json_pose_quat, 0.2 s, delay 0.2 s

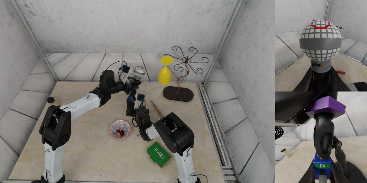R 451 -23 151, 91 42 -3, 38 -85 -37, 30. L 499 -63 264, 50 -85 -17, -84 -52 17, 31. Camera -131 -80 895, 66 2 -75, 2 -100 -1
{"right": {"position": [0.451, -0.023, 0.151], "rotation": [0.275, -0.716, -0.018, -0.642], "gripper": 0.030}, "left": {"position": [0.499, -0.063, 0.264], "rotation": [0.368, 0.692, -0.322, 0.531], "gripper": 0.031}}

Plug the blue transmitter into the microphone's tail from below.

{"right": {"position": [0.447, -0.020, 0.143], "rotation": [0.278, -0.718, -0.021, -0.637], "gripper": 0.015}, "left": {"position": [0.497, -0.061, 0.262], "rotation": [0.370, 0.689, -0.323, 0.532], "gripper": 0.017}}
